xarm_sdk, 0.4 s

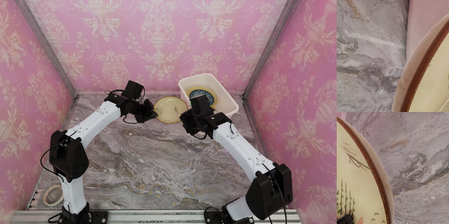R 368 -118 216, 55 38 -75, -60 -44 -67, 35. L 418 14 195, 28 -61 -75, 32 -67 67, 7. Camera -109 -46 883, 62 0 -78, 0 -100 0
right.set_servo_cartesian([367.8, -118.0, 215.5, -138.2, -0.4, -54.6])
right.set_gripper_position(320)
left.set_servo_cartesian([417.9, 13.7, 195.3, 138.3, 0.3, 25.0])
left.set_gripper_position(61)

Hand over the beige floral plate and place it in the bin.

right.set_servo_cartesian([382.4, -109.0, 202.9, -136.8, -1.0, -56.2])
right.set_gripper_position(327)
left.set_gripper_position(0)
